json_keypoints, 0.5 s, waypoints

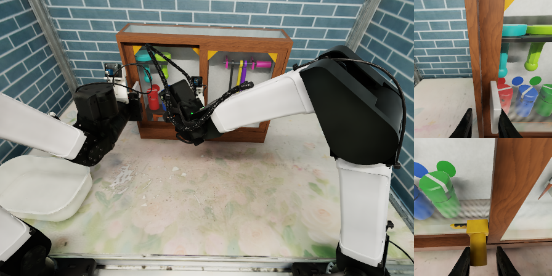R 403 13 129, 87 -2 -49, -3 -100 -2, 30. L 411 200 196, 100 -1 -9, -1 -100 0, 31. Camera -118 -12 522, 74 -2 -68, 1 -100 3
{"right": {"points": [298.7, 15.1, 187.8, 404.2, 38.3, 129.9, 402.7, -11.7, 128.8]}, "left": {"points": [291.3, 201.2, 206.1, 410.6, 174.7, 195.6, 411.0, 225.7, 195.5]}}

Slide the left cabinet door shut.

{"right": {"points": [266.2, 16.0, 205.6, 370.9, 41.2, 147.2, 370.1, -8.0, 145.4]}, "left": {"points": [270.5, 194.6, 205.7, 389.4, 167.1, 194.8, 390.5, 217.0, 194.6]}}
